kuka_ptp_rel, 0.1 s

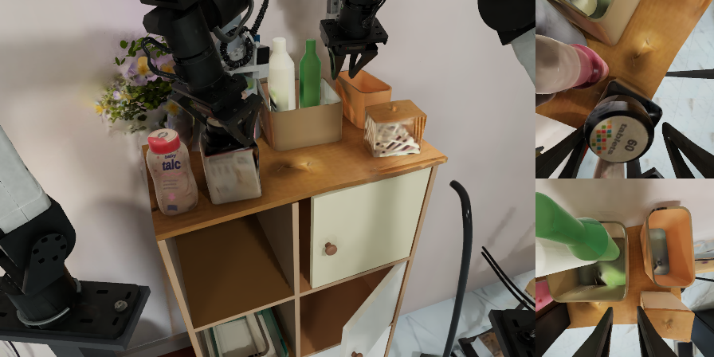R joints 30 133 129 -69 1 13, 448 -48 140, 26 13 -96, 30 -95 -5, 30. L joints -32 88 64 -52 1 6, 269 138 120, 20 -16 -97, -62 -79 0, 92. Camera -239 -7 410, 79 13 -60, 12 -99 -6

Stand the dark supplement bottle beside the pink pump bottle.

R: PTP_REL {A1 -0.06, A2 0.95, A3 -0.78, A4 1.75, A5 -0.02, A6 -0.06}
R: GRIP(29.6)
L: PTP_REL {A1 0.07, A2 -0.53, A3 0.95, A4 -1.60, A5 0.04, A6 -0.33}
L: GRIP(93.2)
